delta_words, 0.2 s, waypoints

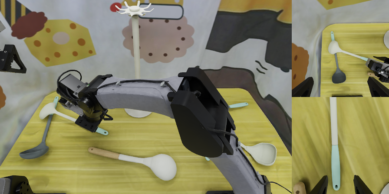R -201 484 312, -32 90 29, 38 -15 91, 44. L -380 250 325, 1 90 44, 100 -1 -1, 92. Camera 552, 0 75 67, 100 0 0

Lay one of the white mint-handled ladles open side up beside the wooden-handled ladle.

R left 1 down 5 near 6 tipnear 1 ccw 1 tipright 1 close 1
